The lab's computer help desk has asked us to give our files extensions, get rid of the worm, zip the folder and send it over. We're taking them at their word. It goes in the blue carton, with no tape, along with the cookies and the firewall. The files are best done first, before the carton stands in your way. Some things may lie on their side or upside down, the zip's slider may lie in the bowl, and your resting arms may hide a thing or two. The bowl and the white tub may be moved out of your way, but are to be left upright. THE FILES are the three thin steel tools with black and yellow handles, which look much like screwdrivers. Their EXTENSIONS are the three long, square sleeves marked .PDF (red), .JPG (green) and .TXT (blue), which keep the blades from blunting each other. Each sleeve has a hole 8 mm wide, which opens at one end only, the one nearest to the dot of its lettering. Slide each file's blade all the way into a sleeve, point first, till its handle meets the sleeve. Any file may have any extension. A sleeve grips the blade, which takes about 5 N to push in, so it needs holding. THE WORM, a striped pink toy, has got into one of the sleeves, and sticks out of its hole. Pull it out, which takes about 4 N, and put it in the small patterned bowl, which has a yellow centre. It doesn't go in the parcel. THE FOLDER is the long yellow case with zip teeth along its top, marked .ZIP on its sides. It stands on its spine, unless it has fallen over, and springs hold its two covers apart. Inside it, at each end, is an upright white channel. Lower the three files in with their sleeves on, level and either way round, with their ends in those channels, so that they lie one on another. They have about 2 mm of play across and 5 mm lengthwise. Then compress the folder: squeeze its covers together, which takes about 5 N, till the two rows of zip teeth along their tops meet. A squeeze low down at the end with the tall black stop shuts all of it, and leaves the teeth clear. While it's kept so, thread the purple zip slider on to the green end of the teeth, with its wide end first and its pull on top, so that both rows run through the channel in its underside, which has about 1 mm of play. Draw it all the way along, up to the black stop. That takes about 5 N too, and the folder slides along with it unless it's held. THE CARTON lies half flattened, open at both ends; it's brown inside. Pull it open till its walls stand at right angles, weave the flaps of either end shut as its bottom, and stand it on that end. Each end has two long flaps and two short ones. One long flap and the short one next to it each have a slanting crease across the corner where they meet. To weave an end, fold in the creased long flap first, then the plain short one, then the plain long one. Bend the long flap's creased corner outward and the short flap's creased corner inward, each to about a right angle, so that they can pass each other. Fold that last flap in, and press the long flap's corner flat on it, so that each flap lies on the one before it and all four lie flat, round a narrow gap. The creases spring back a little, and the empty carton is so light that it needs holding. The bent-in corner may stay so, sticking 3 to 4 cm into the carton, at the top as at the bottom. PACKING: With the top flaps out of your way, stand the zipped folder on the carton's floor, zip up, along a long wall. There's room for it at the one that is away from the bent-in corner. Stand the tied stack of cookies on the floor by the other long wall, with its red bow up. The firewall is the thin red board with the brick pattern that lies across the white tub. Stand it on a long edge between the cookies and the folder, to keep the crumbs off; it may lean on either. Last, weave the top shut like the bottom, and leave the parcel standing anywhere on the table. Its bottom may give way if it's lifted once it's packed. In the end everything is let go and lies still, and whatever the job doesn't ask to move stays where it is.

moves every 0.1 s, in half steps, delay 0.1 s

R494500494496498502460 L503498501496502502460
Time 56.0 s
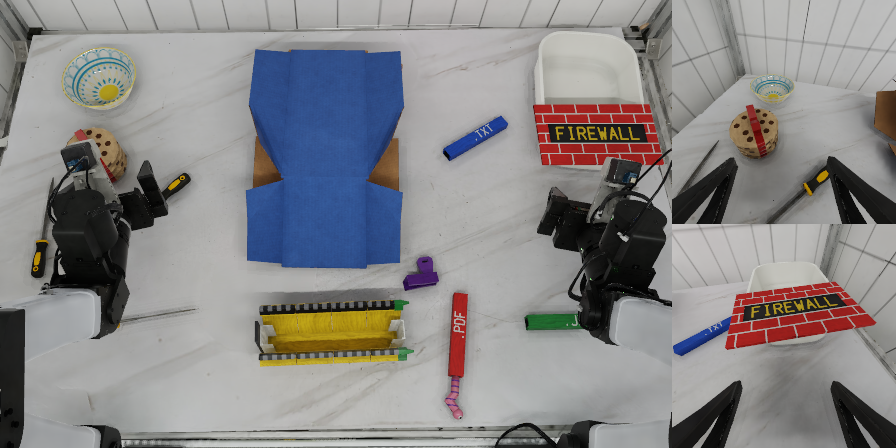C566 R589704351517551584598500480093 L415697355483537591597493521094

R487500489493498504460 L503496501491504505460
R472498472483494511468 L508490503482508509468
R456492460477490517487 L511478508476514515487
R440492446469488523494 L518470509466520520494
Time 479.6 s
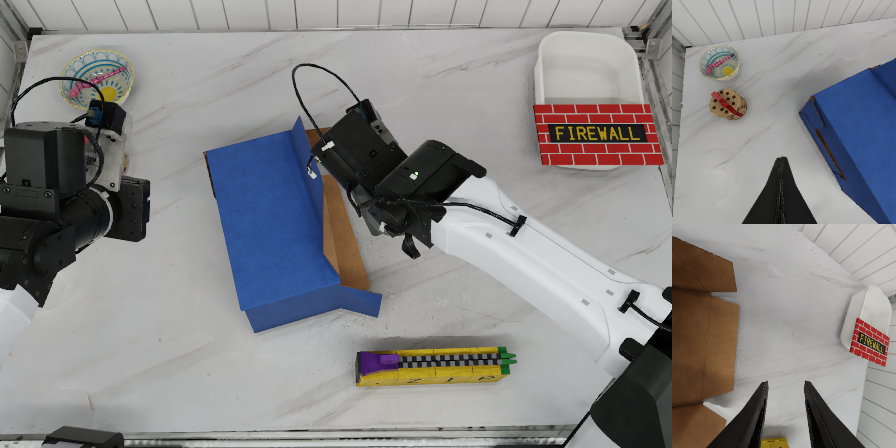C566 R519678339521582553587460529039 L432670335511578561598500483000

R502506504502496508500
R502508504501498506500
R504510503
R505512502
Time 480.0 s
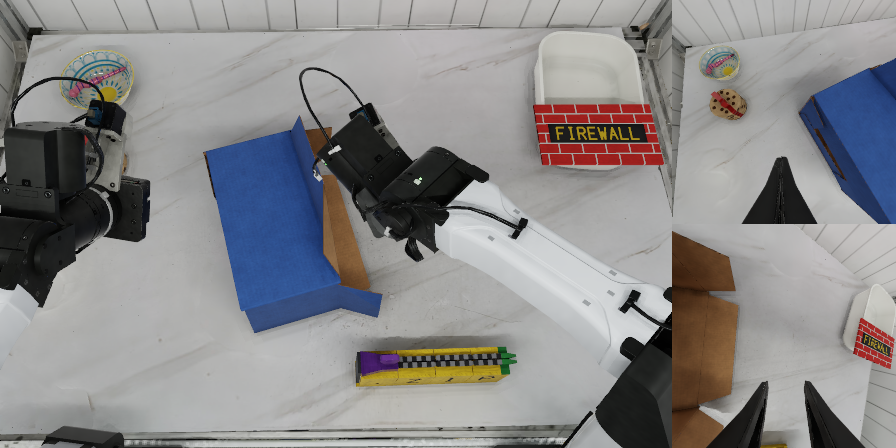C566 R520681340519582554587460529039 L432670335511578561598500483000

R505516502
R504510500
R503502501501496506500
R500496500501496506500
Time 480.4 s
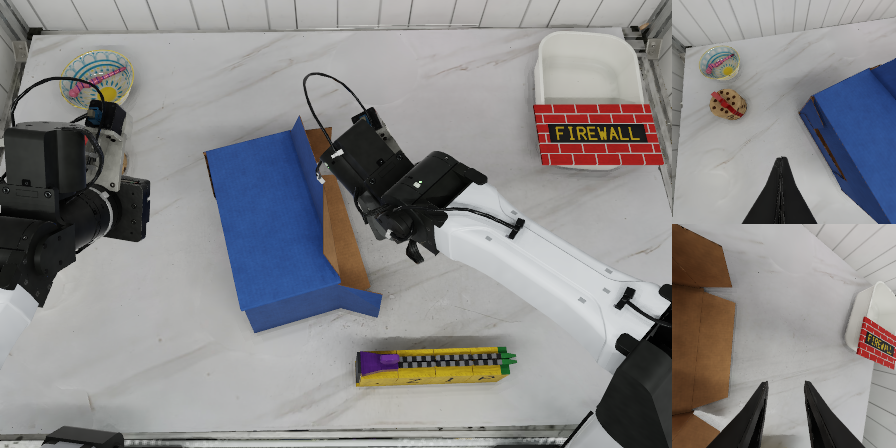C566 R520683340520582554587460529039 L432670335511578561598500483000

R500496500501498506500
R500494500
R501496497
R501496497
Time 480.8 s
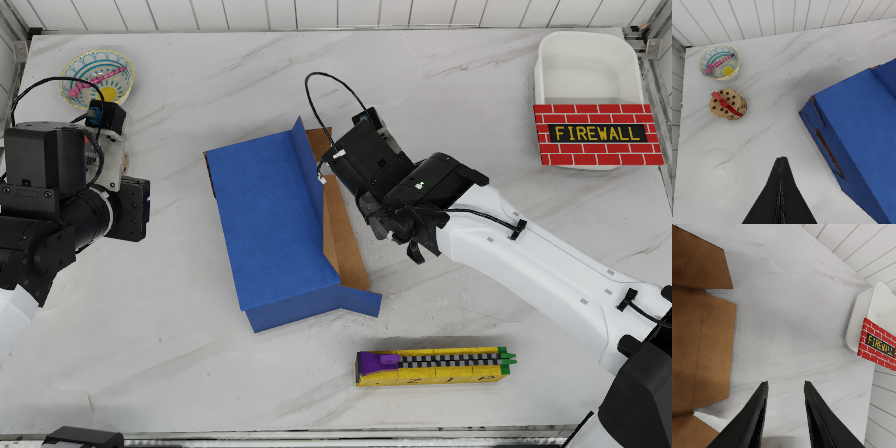C566 R520683341519582554587461529039 L432670335511578561598500483000

R501496497
R501496497
R501496497
R501496497
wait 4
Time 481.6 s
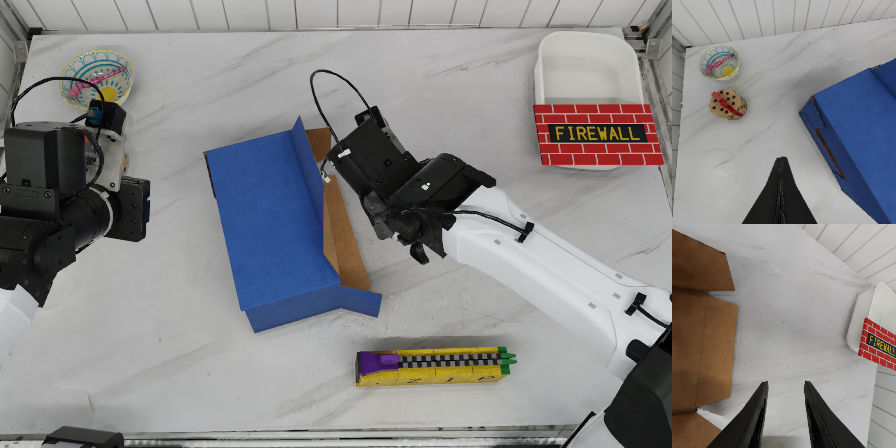C566 R520683340517582554588463529039 L432670335511578561598500483000

hold
hold
hold
R500502500499500498460
R501502502499500498460
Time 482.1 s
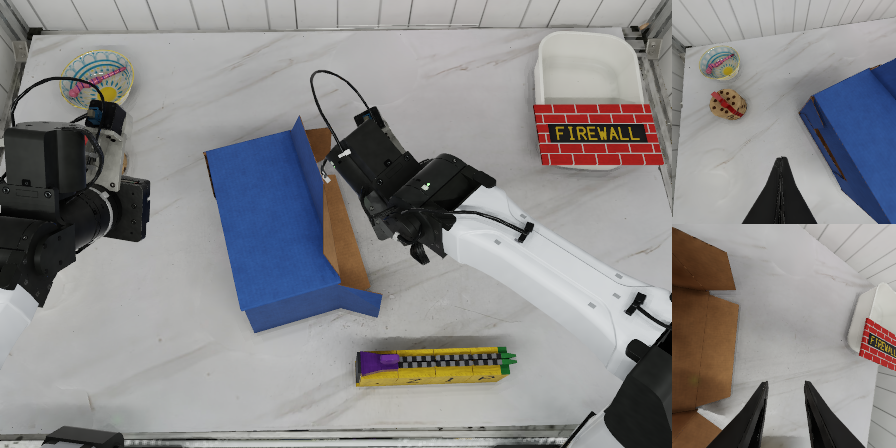C566 R520683340517582554588463529027 L432670335511578561598500483000

R501502502499500498484
R501500502
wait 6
R500500500500500500540
R500500500500500500540
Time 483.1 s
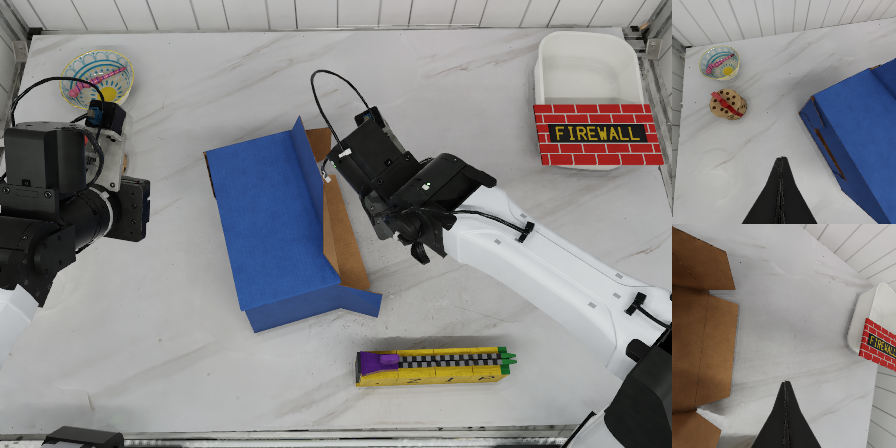C566 R520683340517582554588463530007 L432670335511578561598500483000

R500500500500500500525
hold
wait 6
R495488498
R492478497
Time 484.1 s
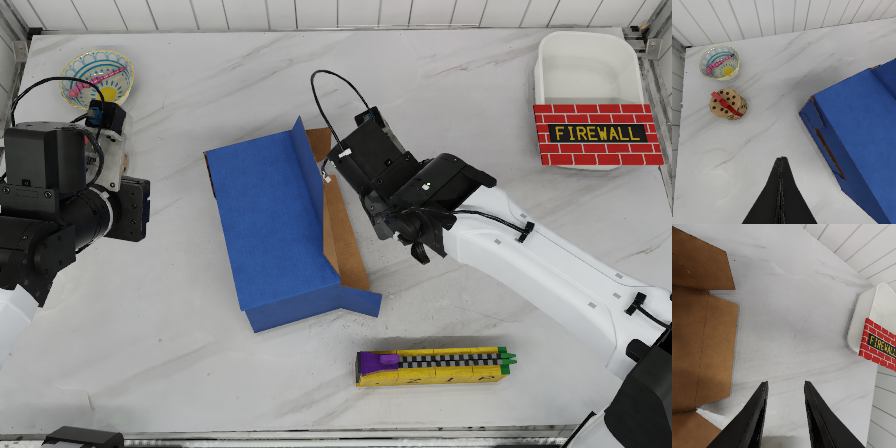C566 R521683340517582554588462530039 L432670335511578561598500483000

R485460497
R481452494
R480452488
R479458482495500496500
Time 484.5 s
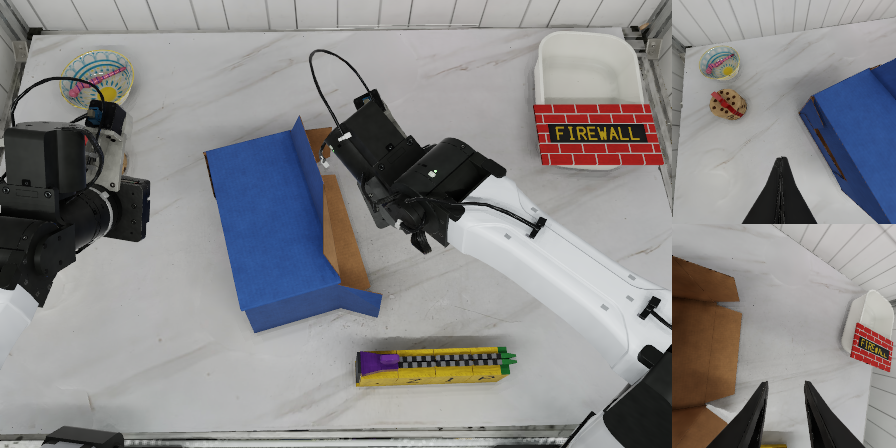C566 R519674341515581556589464528039 L432670335511578561598500483000

R483464480494500492500
R486468482494502492500
R492480484495502491500
R495492487495502491500
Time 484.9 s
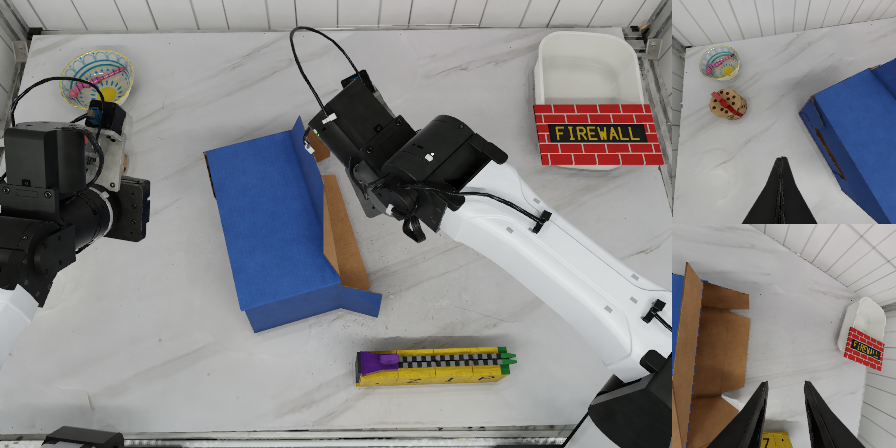C566 R515665340514582556589465529039 L432670335511578561598500483000

R499506489495502491500
R499510494498502492500
R497512495499502494500
R495510496
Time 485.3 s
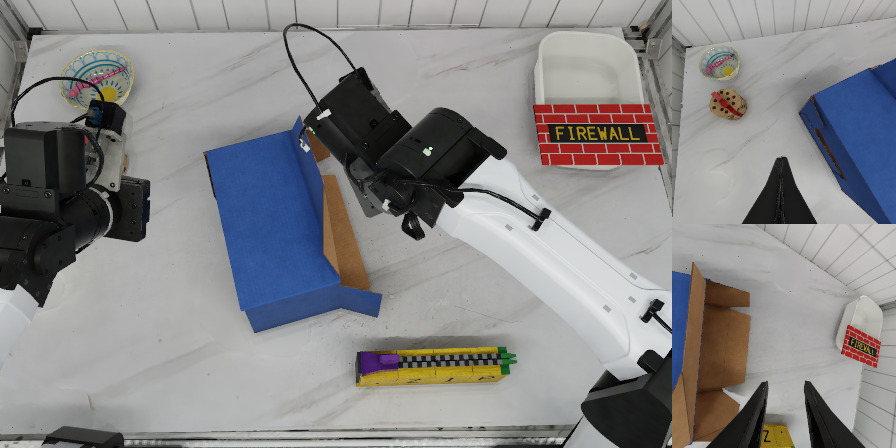C566 R515664339515583554589464530039 L432670335511578561598500483000

R496510497
R496508497
R495508498
R495508498
R495508498
R495508498
R495508498
R495508498
R495508498
R498514501503502496500
R501518502505504497500
R505526504506506499500
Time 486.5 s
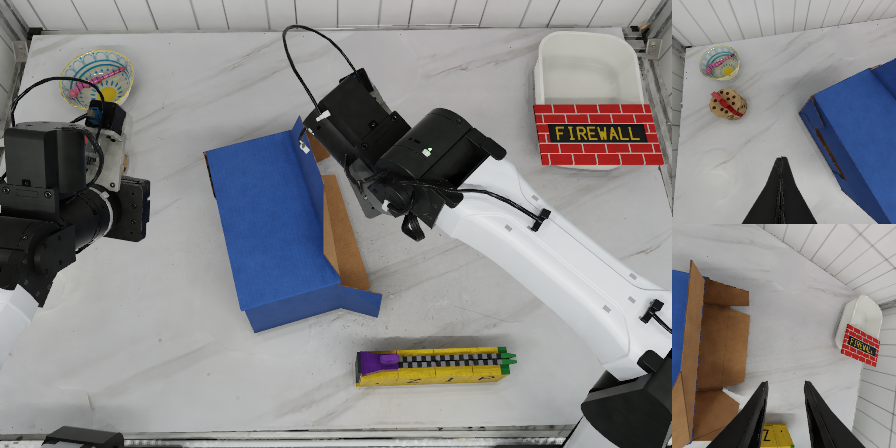C566 R516664339516583554588464530039 L432670335511578561598500483000

R508526507511506503500
R510520511513506507500
R511512512514504509500
R508508516514504509500
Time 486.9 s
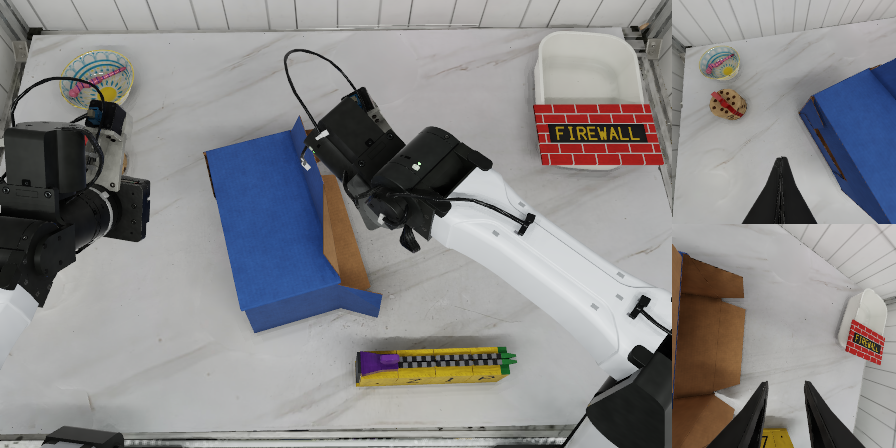C566 R517672338518582553588462529039 L432670335511578561598500483000

R511512517513504507500
R514518518509502504500
R513518516509502504500
R509508513509502504500
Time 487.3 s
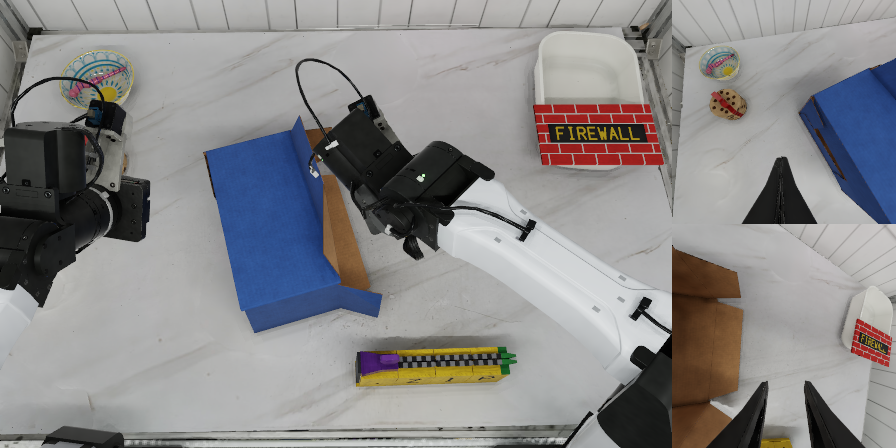C566 R518676339518582555589463527039 L432670335511578561598500483000

R506502511509500504500
R506500511509500504500
R507502510507500505500
R509504509506500503500
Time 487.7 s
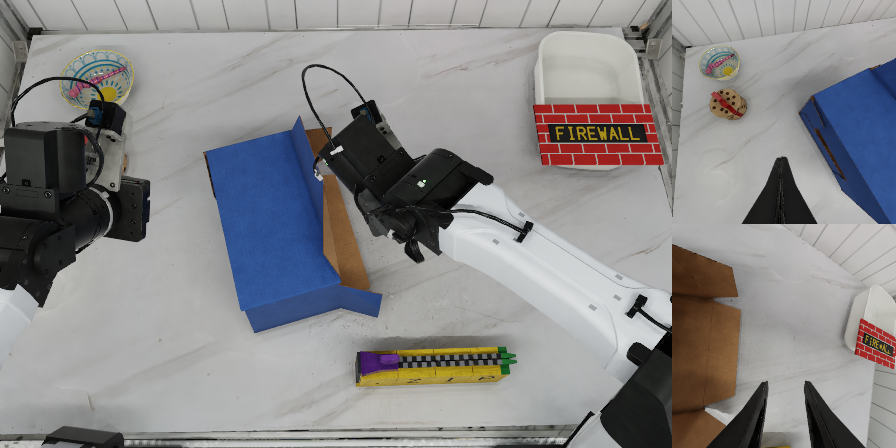C566 R519679340517581556589463527039 L432670335511578561598500483000

R509504509506500503500
R508504507506500503500
R506500508506500503500
R506494506506500503500
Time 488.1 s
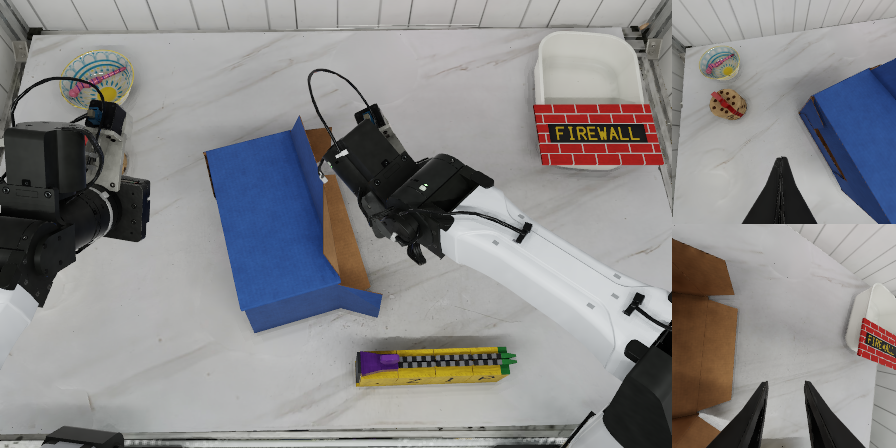C566 R520682341518581556589462526039 L432670335511578561598500483000

R503490505505500504500
R504490503
R505490502
R504490503
R504490503
R504490503
R504490503
R504490503
R503492501
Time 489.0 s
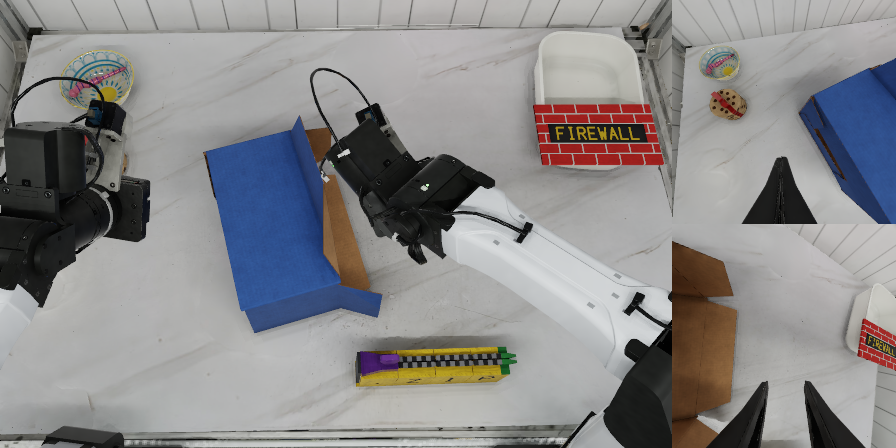C566 R520682342517581557589463526039 L432670335511578561598500483000

R502496499
hold
hold
R500504500
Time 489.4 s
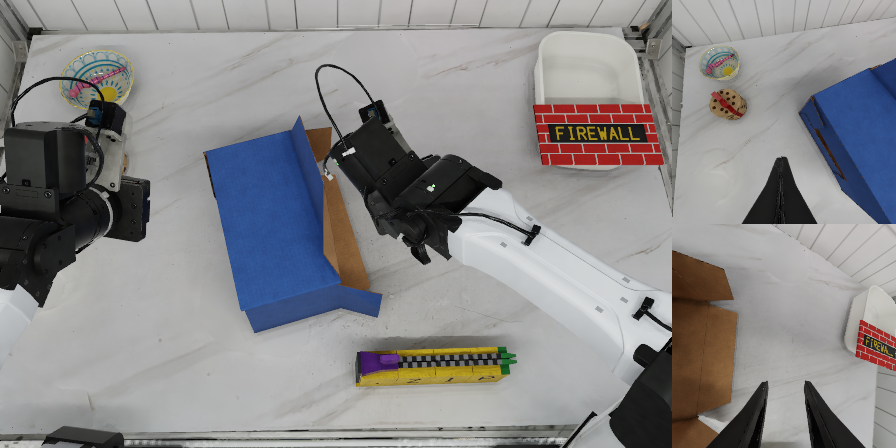C566 R521681342516580558590463525039 L432670335511578561598500483000

hold
hold
hold
R499502498500500500460
R499502498500500500460
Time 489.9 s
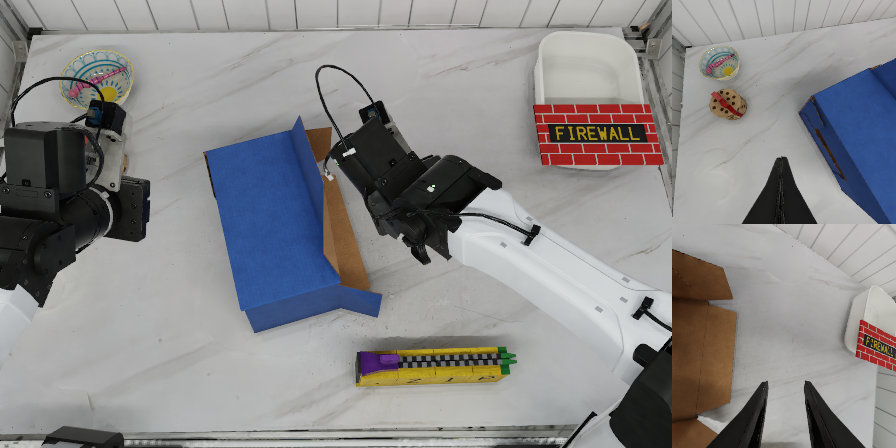C566 R521681342516580558590463525028 L432670335511578561598500483000

R499502498500500500484
hold
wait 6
R500498500500500500540
R500498500500500500540
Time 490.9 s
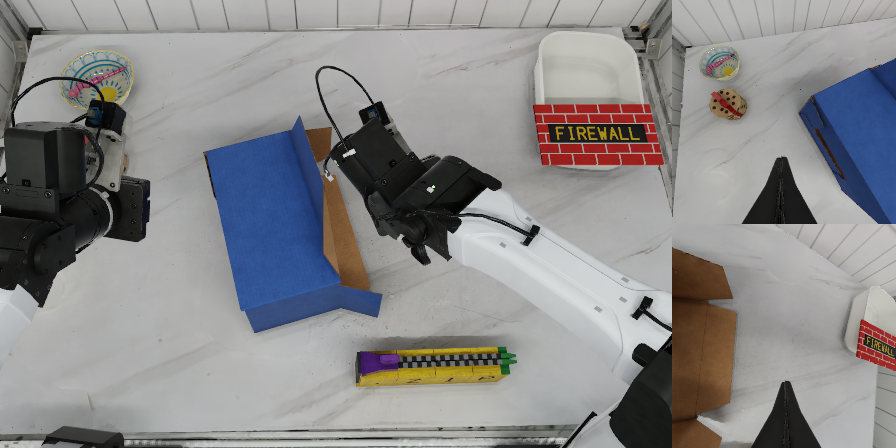C566 R521681342516580558589463525000 L432670335511578561598500483000

R500498500500500500524
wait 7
R497486499
R492474497
R488456495
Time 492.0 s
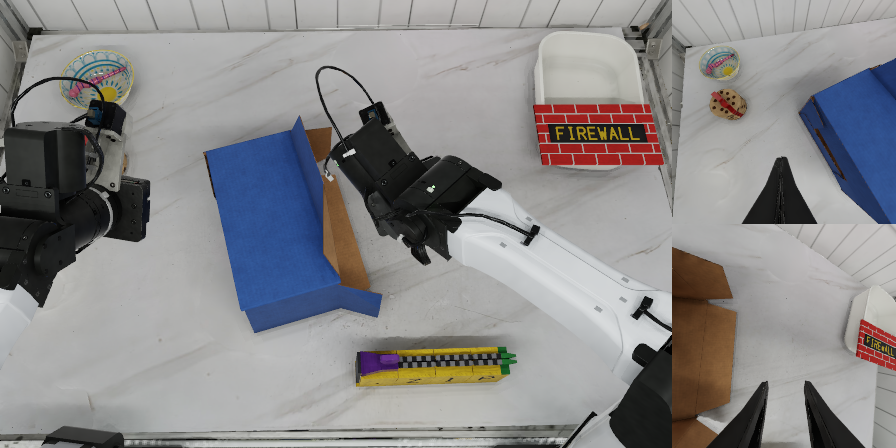C566 R521681342517580558589463526039 L432670335511578561598500483000

R483444493
R479446486
R482452483
R485466485494502492500
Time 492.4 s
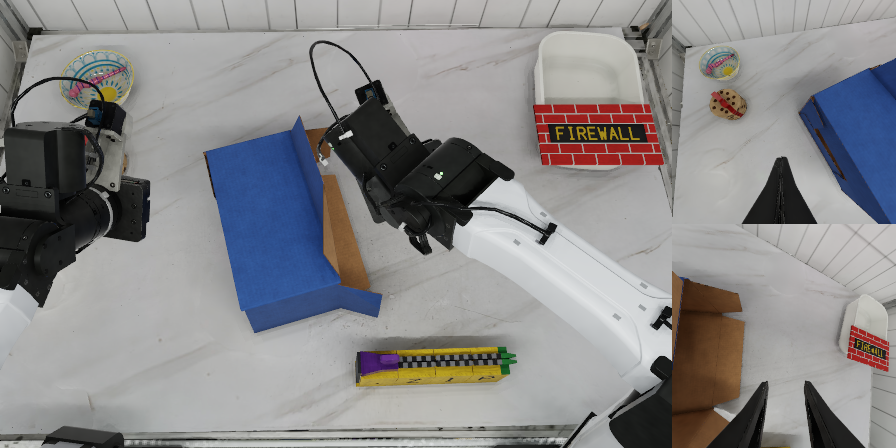C566 R518671342514579560591466525039 L432670335511578561598500483000

R488478490492502489500
R491500496488502486500
R493516499484502483500
R496524502484502483500
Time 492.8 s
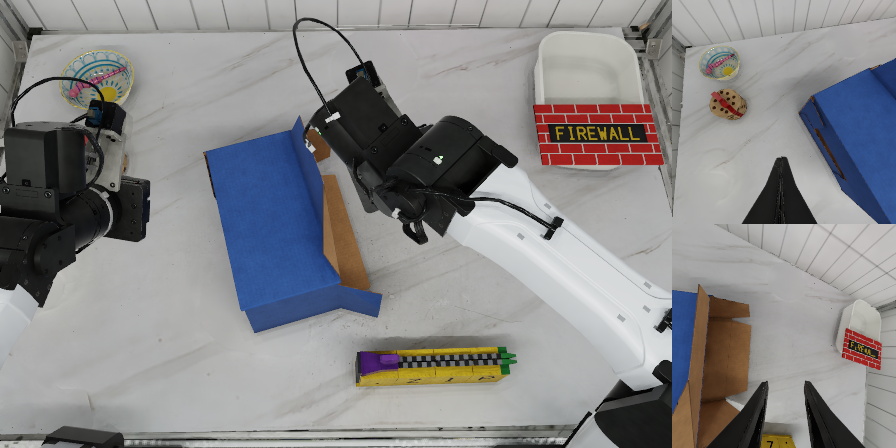C566 R515662341512579560591467525039 L432670335511578561598500483000

R496526502485502485500
R500526500489502488500
R499522498493502490500
R498520501494500494500
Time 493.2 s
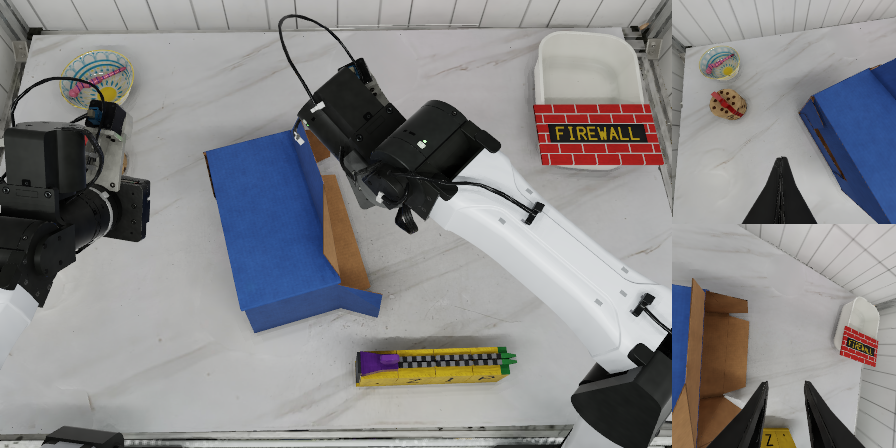C566 R514662341516581556590464526039 L432670335511578561598500483000

R496518502494500494500
R495518503497500495500
R495518503497500495500
R495518503497500495500
R495518503497500495500
R495518503497500495500
R495518503497500495500
R496514502
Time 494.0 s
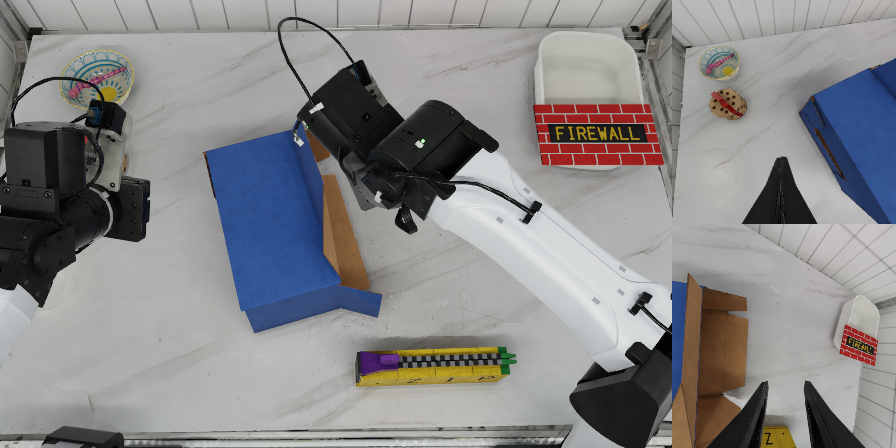C566 R515664341517582555589463527039 L432670335511578561598500483000

R498506501
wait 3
R487494505500500509500
R472490508500500521500
R453486514498498535500
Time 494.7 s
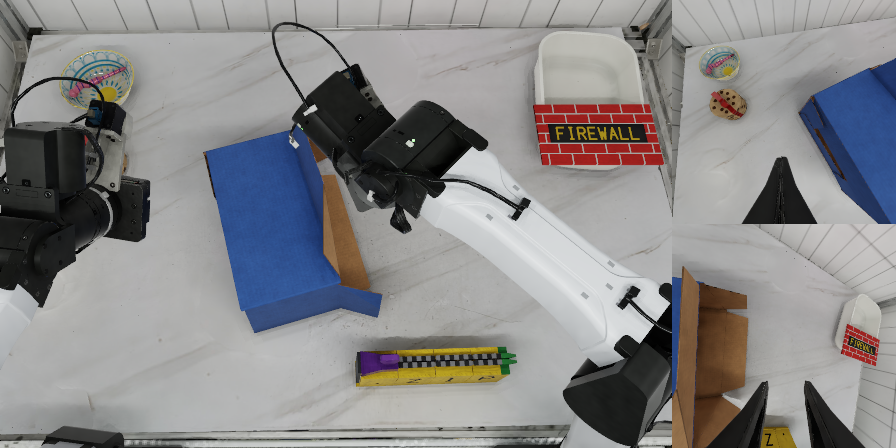C566 R514665341518582554589463527039 L432670335511578561598500483000

R434484517497496549500
R425482521496496556500
R420482524496496561500
R419478527496496561500
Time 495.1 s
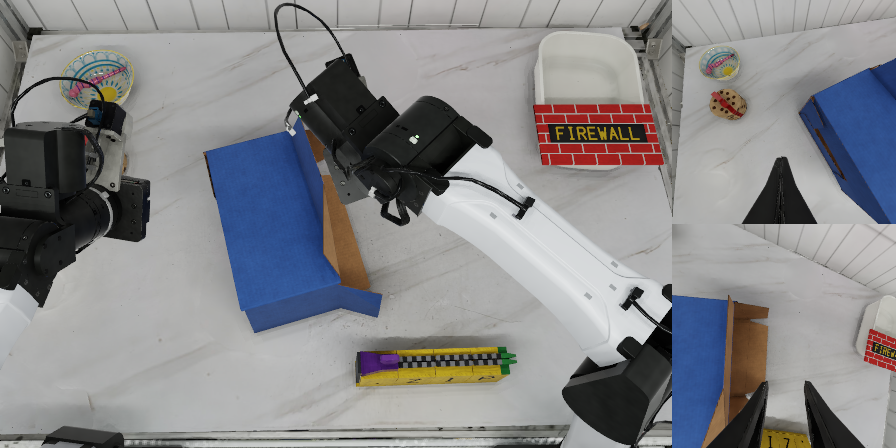C566 R505663342502585553594481529039 L432670335511578561598500483000

R417476528497496563500
R424476527497496558500
R430476526499496555500
R449484520500496538500
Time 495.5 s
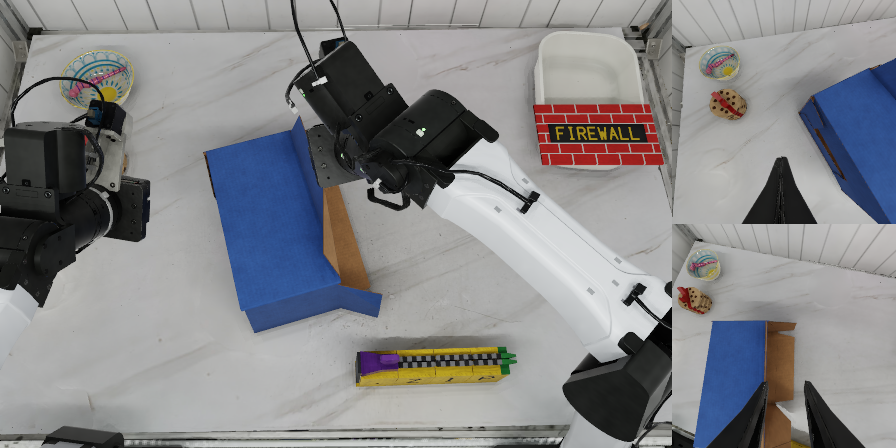C566 R496660345482584551596503529039 L432670335511578561598500483000

R466490513500496525500
R482492509499498516500
R489496508499498512500
R491498509500498509500
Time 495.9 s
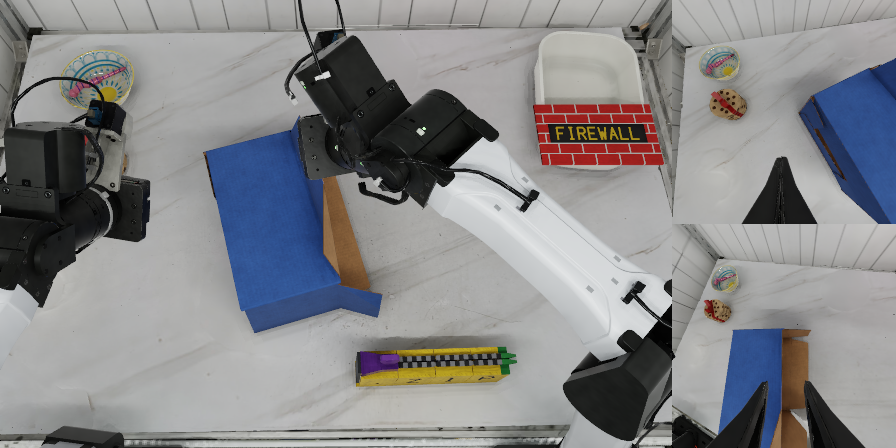C566 R491658346471581551594515529039 L432670335511578561598500483000

R494498510500498509500
R496498509499498507500
R496498509499498507500
R496498509499498507500
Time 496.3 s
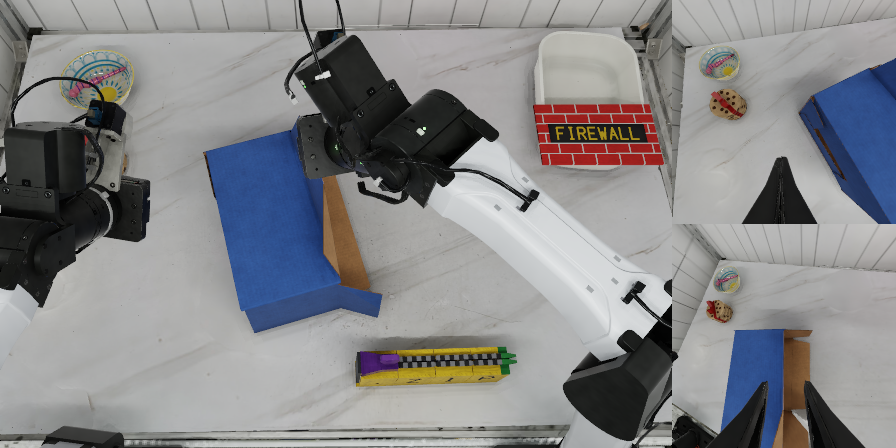C566 R491658346470581551594516530039 L432670335511578561598500483000

R496498509499498507500
R496498509499498507500
R496498509501498506500
R497498511501500506500
R497498511501500506500
R497498511501500506500
R492514511499500507500
R488530511499502507500
R486544507498504505500
R482546505498504505500
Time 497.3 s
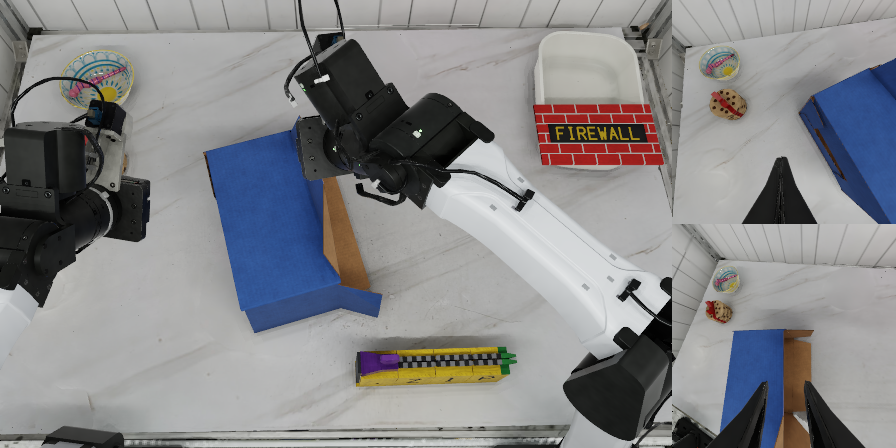C566 R490661346470581550594517528039 L432670335511578561598500483000

R480538506501502506500
R480536506504502507500
R480536504503500505500
R479530502505500504500
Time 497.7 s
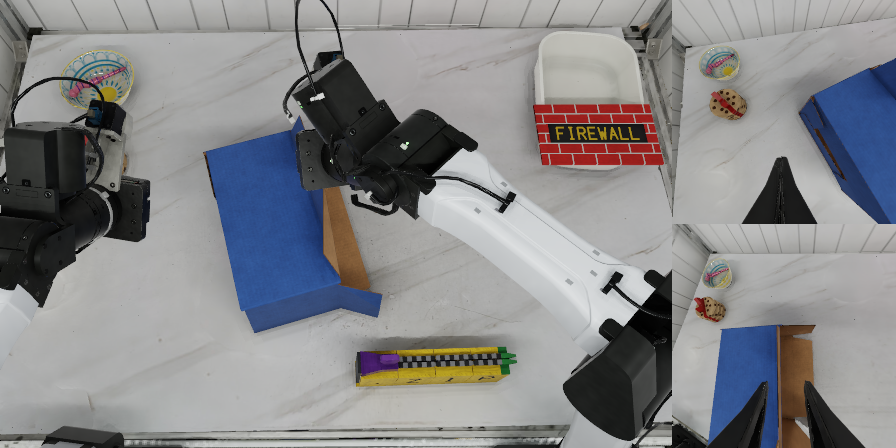C566 R489669347471582549595518526039 L432670335511578561598500483000

R481516503506498506500
R484516504505498504500
R486516503505498504500
R486514503
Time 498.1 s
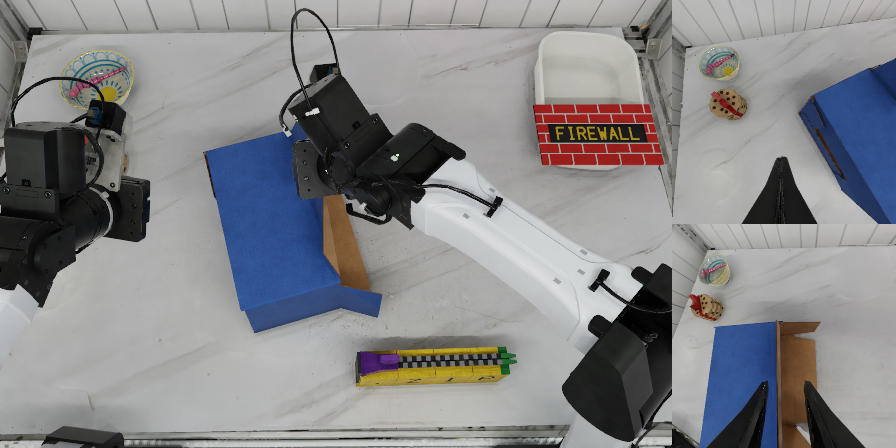C566 R488673347470582550595519526039 L432670335511578561598500483000

R487516500
R487510500
R487510500
R488514499
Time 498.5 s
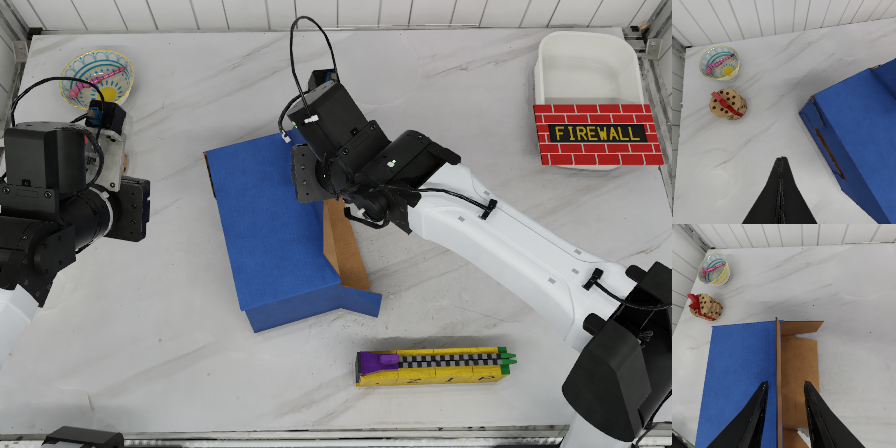C566 R487675347470581550595519526039 L432670335511578561598500483000

R490514498
R491512500
R491504500
R491504500
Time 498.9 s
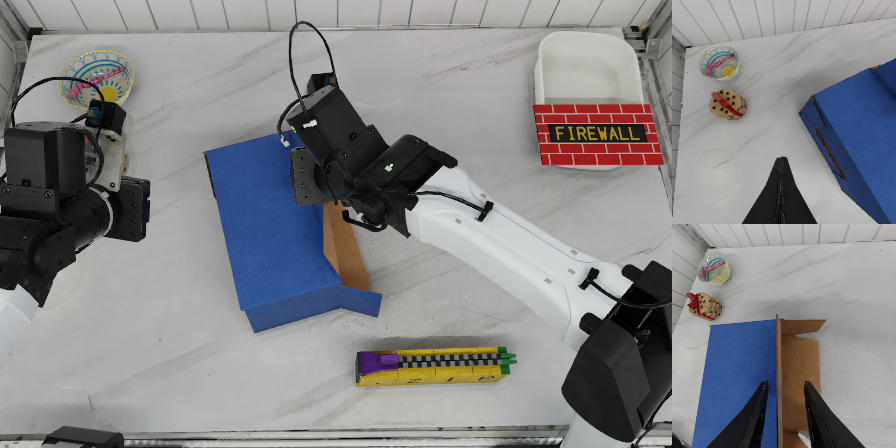C566 R487676346469581550595519526039 L432670335511578561598500483000

R493504499
R493504499
R493504499
R493504499
R493506499
R493504499
R493504499
R493504499
R493504499
R493504499
R495504498
R497504499
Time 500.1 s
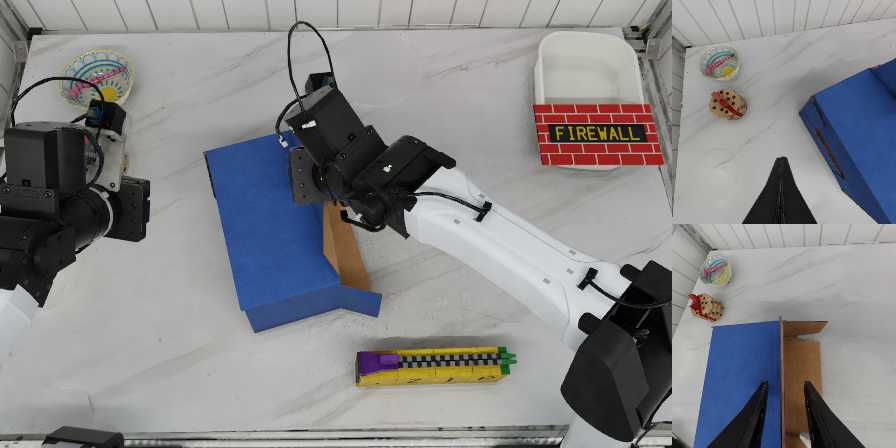C566 R486676347469580551594520527039 L432670335511578561598500483000

R499504498
hold
hold
hold
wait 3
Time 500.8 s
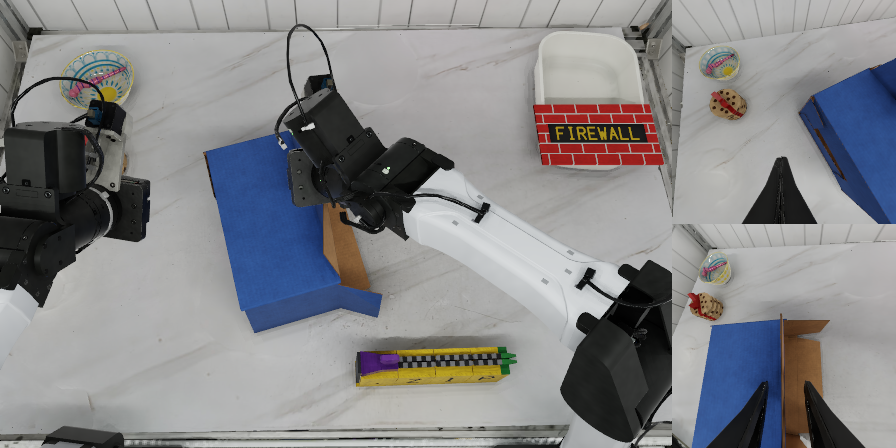C566 R486677346469580551594520527039 L432670335511578561598500483000

hold
R500498500500500500460
R500500500500500500460
R500498500500500500484
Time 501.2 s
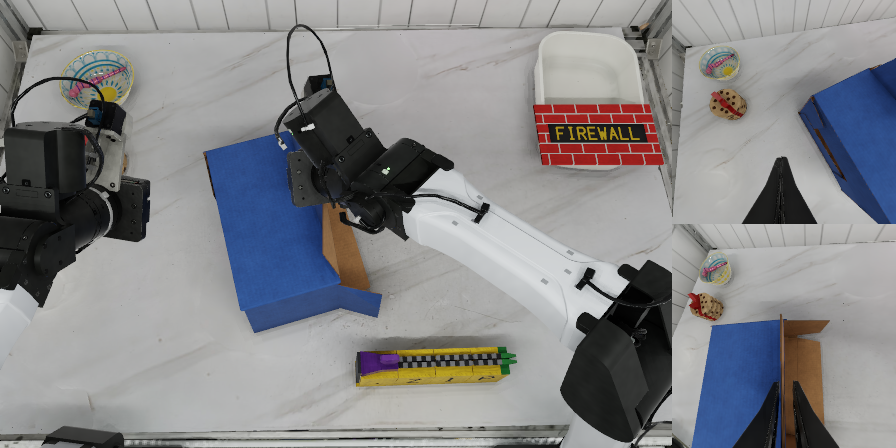C566 R486677347469580551594520527010 L432670335511578561598500483000

R502500499499500498496
hold
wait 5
R502494499501500493496
R504486498504500486496
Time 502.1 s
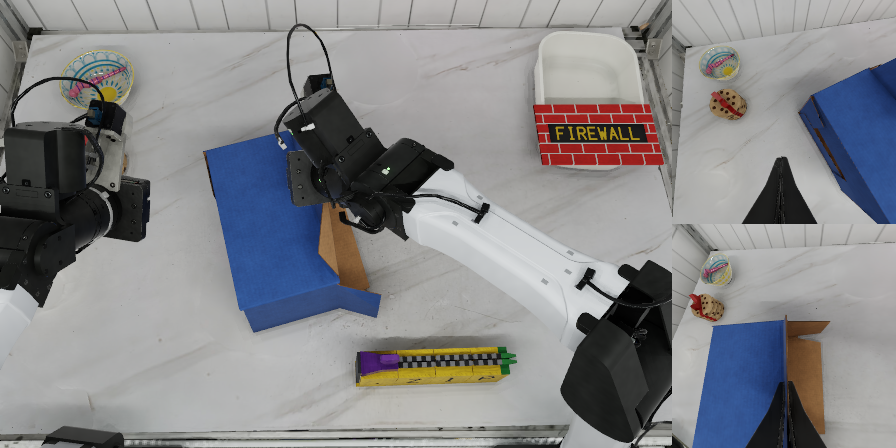C566 R486677347469580551594520527005 L432670335511578561598500483000

R506470499508502476496
R511458499513502464496
R521452500513502457496
R534454500515504451496
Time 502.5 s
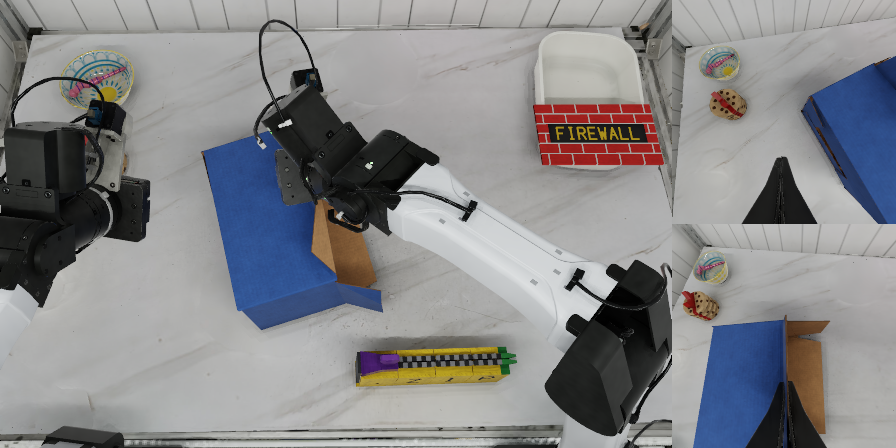C566 R484673346477581554596509527005 L432670335511578561598500483000

R552462500513506448496
R565466499512508446496
R571470501511510444496
R572470500512510446496
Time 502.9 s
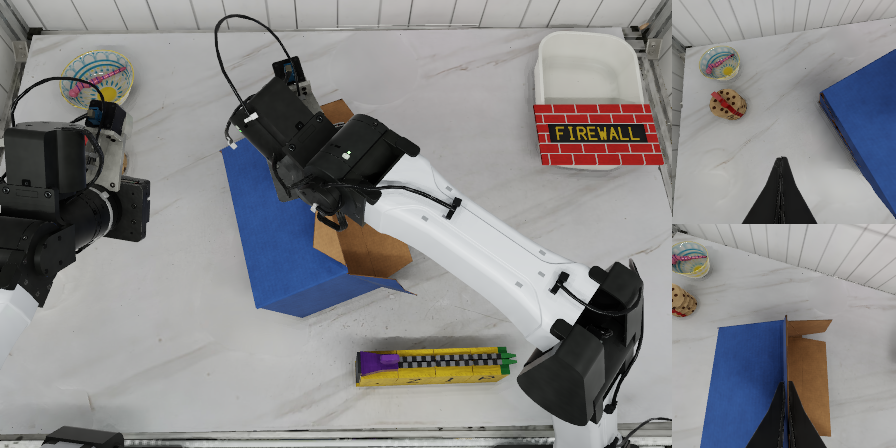C566 R488667347496580560596485526005 L432670335511578561598500483000

R575476501512510446496
R577480500512508446496
R559482500510506459496
R553486501510506463496
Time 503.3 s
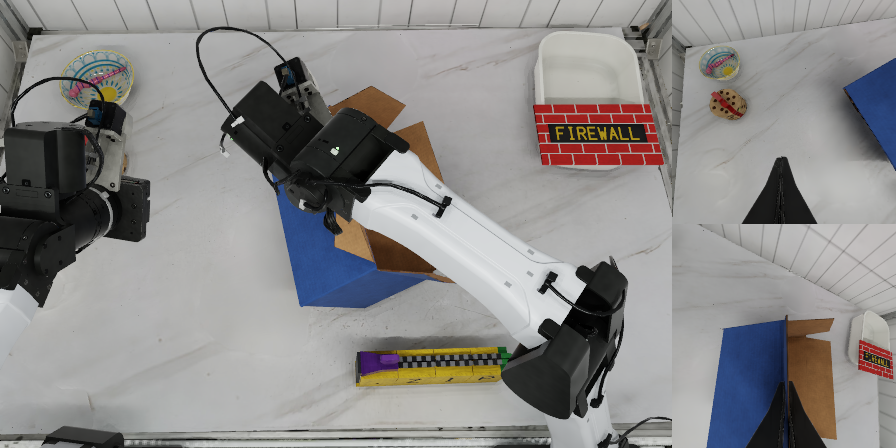C566 R496666347515576563591464522004 L432670335511578561598500483000

R547486503510506468496
R545488503509506470496
R541492505508506473496
R533496503507504478496
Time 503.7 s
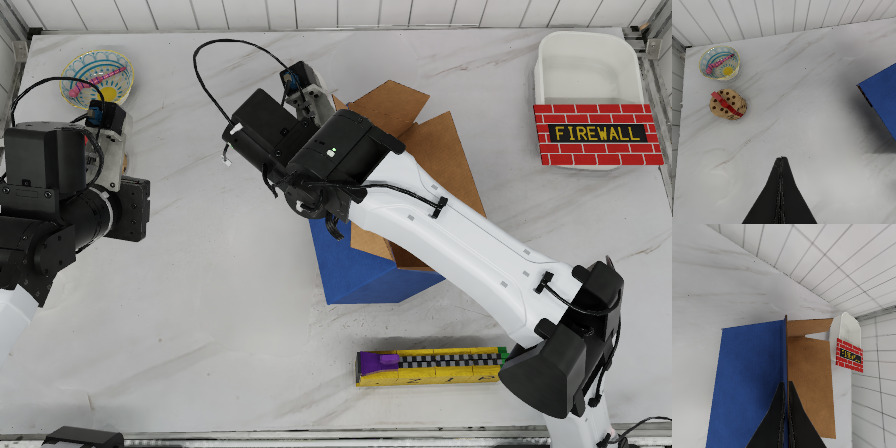C566 R503665347528570565584450518004 L432670335511578561598500483000

R530500502505504479496
R532502501504504478496
R532498501504504478496
R535500502503504476496
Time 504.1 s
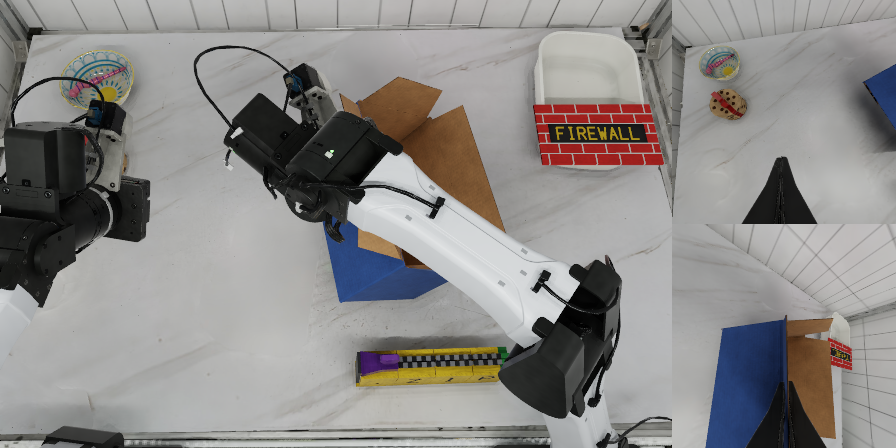C566 R506665347533567566581444516004 L432670335511578561598500483000

R532502501502504478496
R528502501501502481496
R523500501501502486496
R519498501502502487496
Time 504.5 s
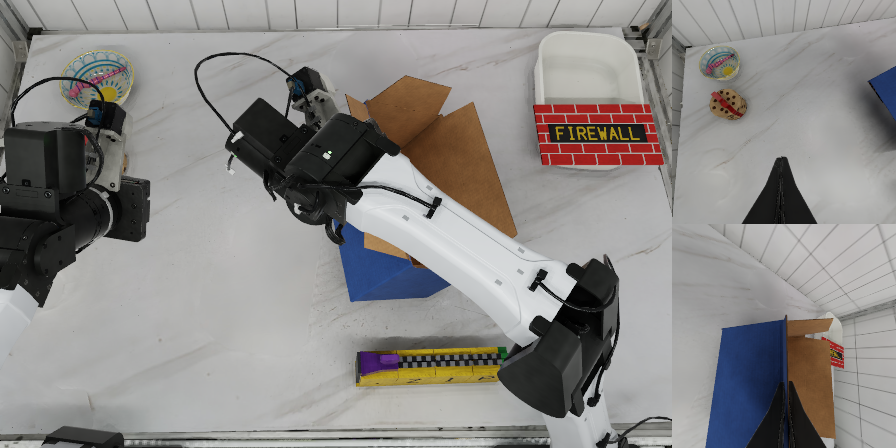C566 R508665347537565567578439515004 L432670335511578561598500483000

R519498501502502490496
R518498500502502490496
R516498501502502490496
R516496501502502490496
